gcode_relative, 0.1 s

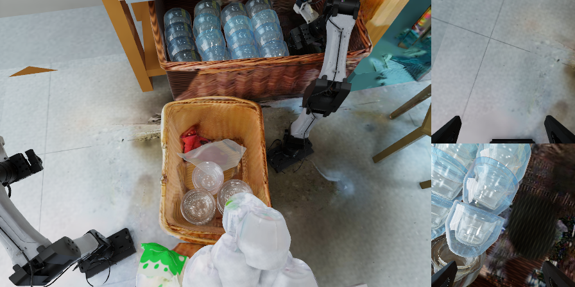R 277 -558 322, 49 2 -87, 2 -100 -1, 95. L 274 445 309, 44 -1 -90, 0 -100 1, 95. Camera -210 61 1079, 33 -18 -92, -48 -88 0

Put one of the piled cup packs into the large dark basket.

T1 G91 G1 X0.0 Y5.3 Z7.8 A-1.8 B-1.9 C2.8 S60.8
